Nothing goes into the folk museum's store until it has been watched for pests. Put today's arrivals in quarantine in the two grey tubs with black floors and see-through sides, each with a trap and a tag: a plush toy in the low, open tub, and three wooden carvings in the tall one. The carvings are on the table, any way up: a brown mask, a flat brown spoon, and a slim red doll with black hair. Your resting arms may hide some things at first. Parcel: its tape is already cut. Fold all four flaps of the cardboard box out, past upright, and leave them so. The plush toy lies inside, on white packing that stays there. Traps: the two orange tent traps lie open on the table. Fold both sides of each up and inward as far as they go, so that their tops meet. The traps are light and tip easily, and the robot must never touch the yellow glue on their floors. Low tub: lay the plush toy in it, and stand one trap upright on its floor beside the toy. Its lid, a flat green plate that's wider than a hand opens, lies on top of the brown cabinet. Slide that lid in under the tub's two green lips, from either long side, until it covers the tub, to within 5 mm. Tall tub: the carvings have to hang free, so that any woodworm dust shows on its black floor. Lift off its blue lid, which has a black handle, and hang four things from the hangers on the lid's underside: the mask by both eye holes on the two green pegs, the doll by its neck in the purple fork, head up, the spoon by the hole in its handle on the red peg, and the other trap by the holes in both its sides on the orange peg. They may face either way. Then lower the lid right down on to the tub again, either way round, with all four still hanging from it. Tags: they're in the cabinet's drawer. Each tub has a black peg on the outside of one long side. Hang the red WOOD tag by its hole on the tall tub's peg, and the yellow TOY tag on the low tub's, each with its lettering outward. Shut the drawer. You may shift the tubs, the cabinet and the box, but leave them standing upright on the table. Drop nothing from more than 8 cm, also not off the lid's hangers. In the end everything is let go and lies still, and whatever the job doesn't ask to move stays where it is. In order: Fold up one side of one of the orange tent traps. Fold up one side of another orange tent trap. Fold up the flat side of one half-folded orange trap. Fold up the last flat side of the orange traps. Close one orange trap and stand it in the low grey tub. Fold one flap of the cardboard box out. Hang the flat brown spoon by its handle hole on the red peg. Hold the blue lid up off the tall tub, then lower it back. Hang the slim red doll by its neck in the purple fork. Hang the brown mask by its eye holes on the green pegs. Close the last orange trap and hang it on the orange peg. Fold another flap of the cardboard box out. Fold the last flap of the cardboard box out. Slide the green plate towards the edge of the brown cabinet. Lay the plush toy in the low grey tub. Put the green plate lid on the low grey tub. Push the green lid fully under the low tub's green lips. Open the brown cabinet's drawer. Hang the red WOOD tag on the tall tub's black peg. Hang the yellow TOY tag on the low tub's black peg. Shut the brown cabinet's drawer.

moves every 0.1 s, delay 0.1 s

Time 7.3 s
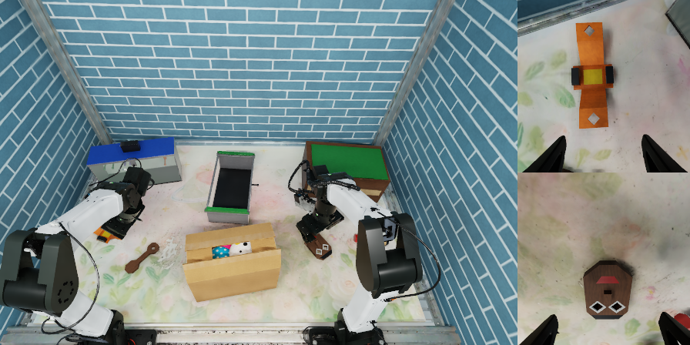C549 R551702360500600499582501557089 L398695363452585520532497595068

L492509490496497503500
L492508489496498503500
L493508489495498503500
L493508488495499503500
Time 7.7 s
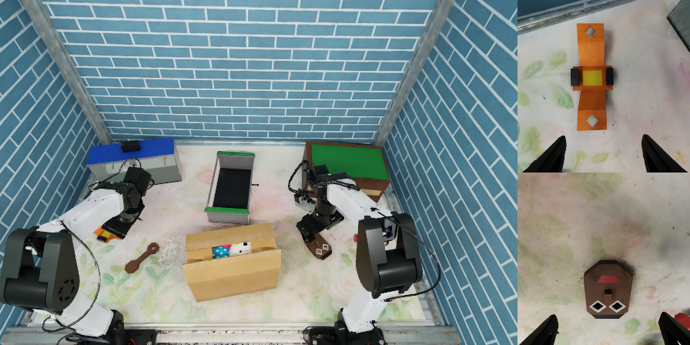C549 R551702360500600498582501557089 L398696363451585519530496595068

L494507490496499503500
L496505492497499502500
L498502496
hold
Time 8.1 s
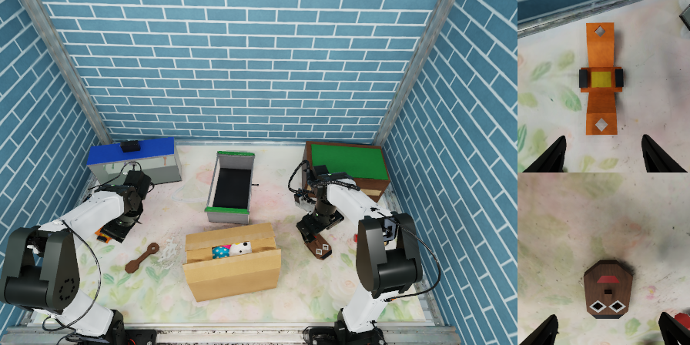C549 R551702360500600498582501557089 L396697361449584516529499596068

hold
hold
R500510502 L496510500
R500518503502500501500 L493519500499500500500
R500521502 L493520500
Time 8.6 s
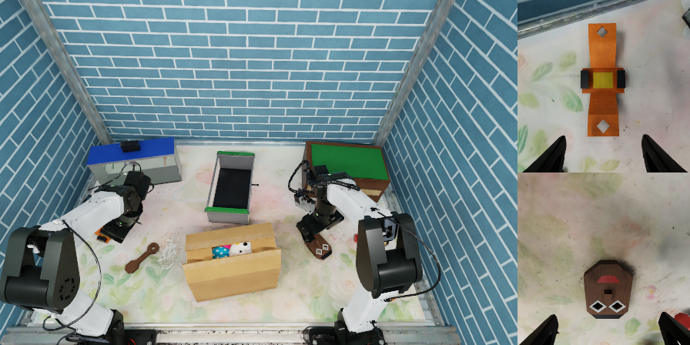C549 R551703360500600499582500557089 L395700360448584514527501596068

R500525501 L495518504
R500524503 L497513508502503500500
R500524503 L497512509502503500500
R501520501 L498509508501503500500
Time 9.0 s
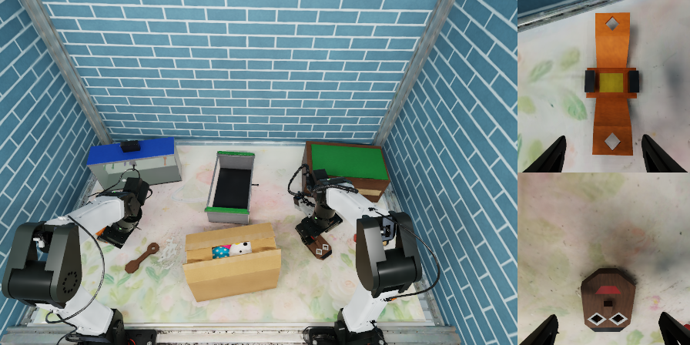C549 R551708361500600500582500557089 L393706359448584513527502596068

R501518500 L499507507
R501517499 L499506506501503499500
R501519498 L499508505
R501520497 L498509505
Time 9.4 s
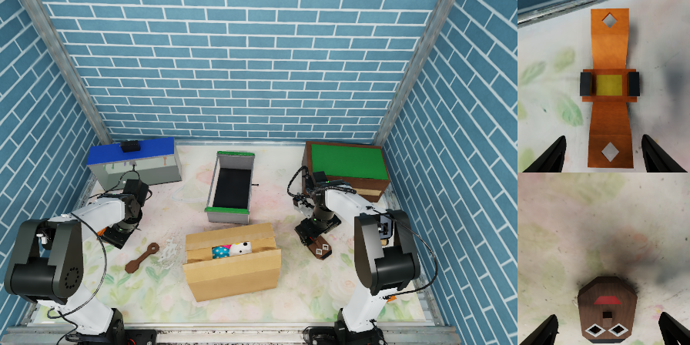C549 R551710361499600501582500557089 L392708360447584513527502596068

R501520498 L499510505
R501518498 L501507505
R501514498 L502504505
R501512498 L503501505
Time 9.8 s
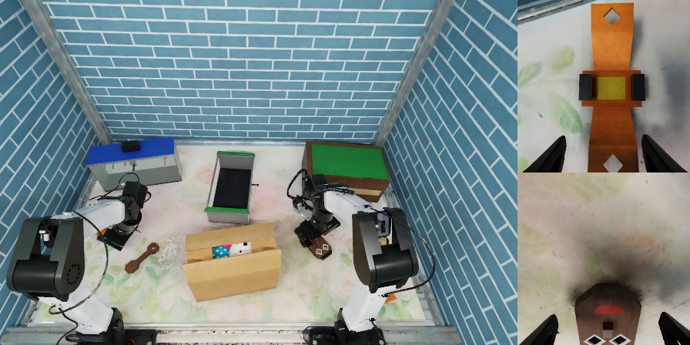C549 R551713361499600501582500557089 L391710360447584513527502596068

R501511497 L503501505
R501511497 L503501504
R502511496 L503501504
R501509496 L503501503
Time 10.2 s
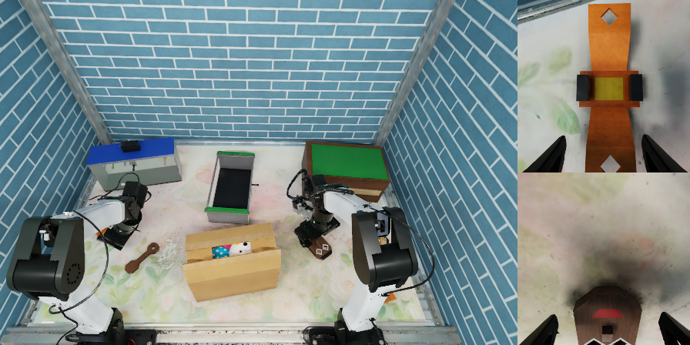C549 R551714361499600501582500557089 L391710361447584514528502596068

R501505498 L502501502
L502501501
L502501501
L502501500
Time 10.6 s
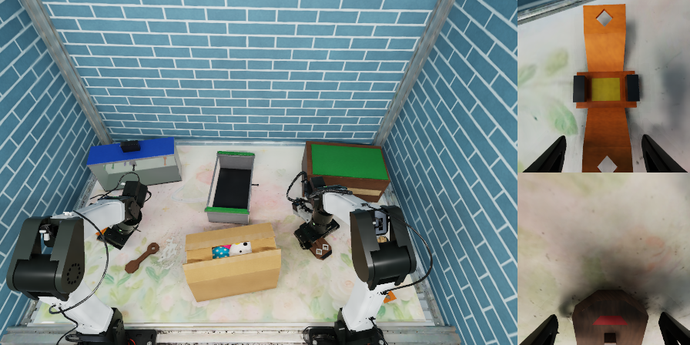C549 R551715361500600500582500557089 L391710361448584515529501596068

hold
hold
hold
hold
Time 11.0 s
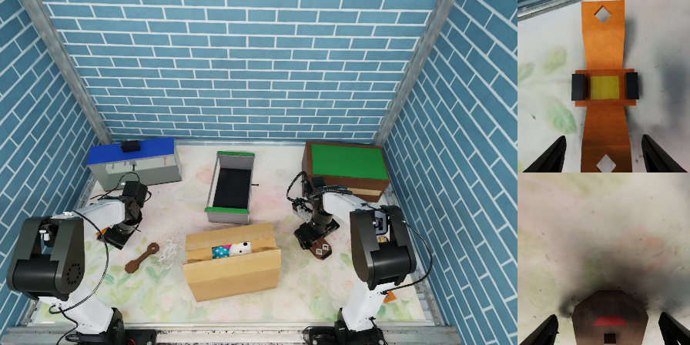C549 R551716361500600500582500557089 L391710361448584515529501596068

hold
R500500499500500500460 L500500500500499500460
R500500499500500500460 L500500500500499500460
R500500499500500500460 L500500500500499500460
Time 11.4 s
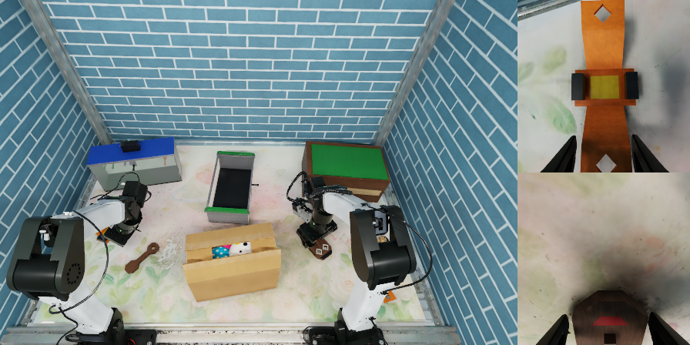C549 R551716361500600500582500557061 L391710361449584515529501596039

R500500500500500500460 L500500499500500500462
R500500500500500500460 L500500499500500500462
R500500500500500500460 L500500500500500500463
R500485499 L500485499
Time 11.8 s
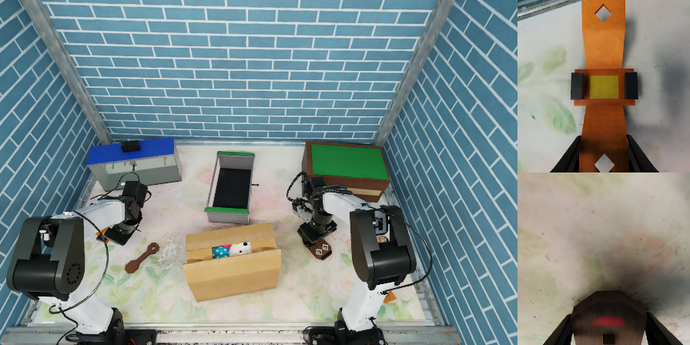C549 R551716361500600500582501557061 L391710361449584515529501596039

R501471499 L500470499
R500465499501493500490 L511465508502494499490
R499462500503486500490 L522463518505488497490
R500471498503479500490 L531477519505480497490
R503481495502475500490 L535496512501475498490
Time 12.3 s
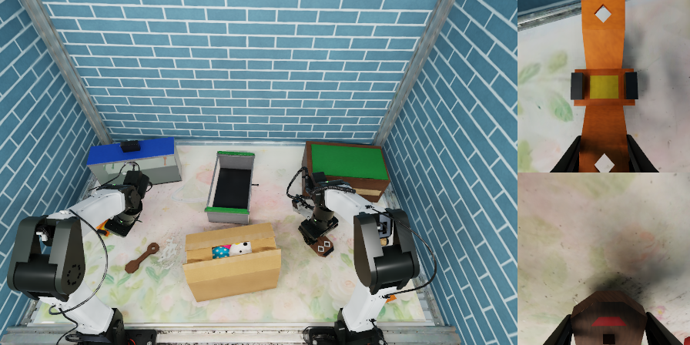C549 R551709360500600500578501562061 L395702366449585514524498597039

R504488495501473500490 L526518497496476499490
R504490496502471500490 L518526489495479500490
R502490495502470500490 L508523488497485501490
R501491493502470500490 L504516493499491501490
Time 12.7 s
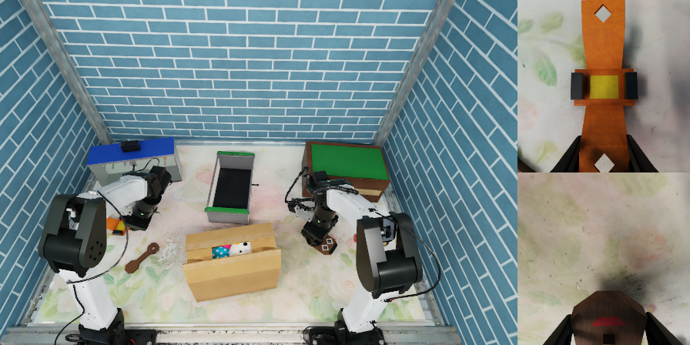C549 R551707359500600500558501582061 L404709367448586500503502600039

R500490494503470501490 L502507498501495500490
R501490494503470501490 L502502499
R503490495503470501490 L501501498
R505490495503470501490 L501501498
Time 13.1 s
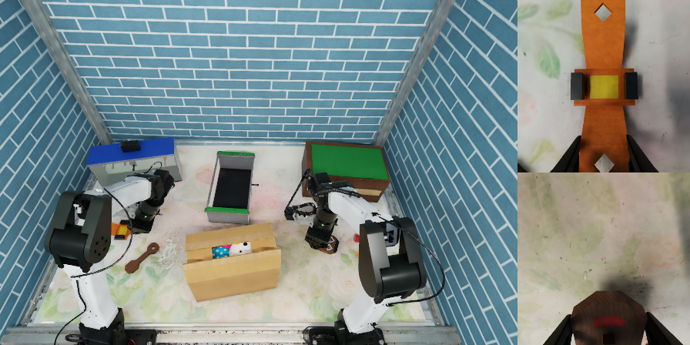C549 R552706357499600500533500594061 L404710367448586499499500600039

R506492492503470501490 L501501498
R506493490502469501490 L501501498
R500495485501469500490 L501501498
R495498483500469498490 L501501498
